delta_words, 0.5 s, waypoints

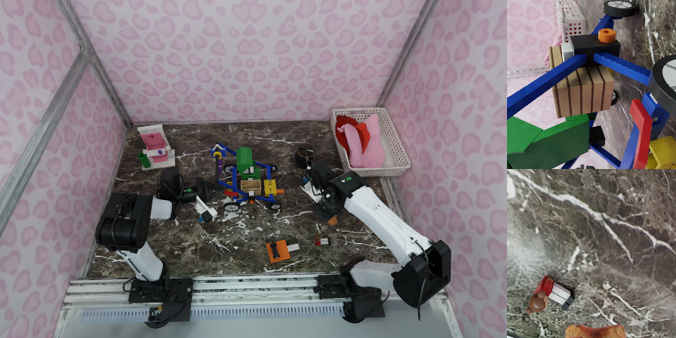R 234 827 391, 10 97 23, 75 -23 62, 23. L -119 872 493, 93 21 31, -20 98 -7, 0. Camera 986, 0 83 55, 100 0 0

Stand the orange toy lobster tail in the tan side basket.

R left 96 up 30 away 48 tipaway 18 cw 12 tipleft 14 close 23 L right 0 tipaway 0
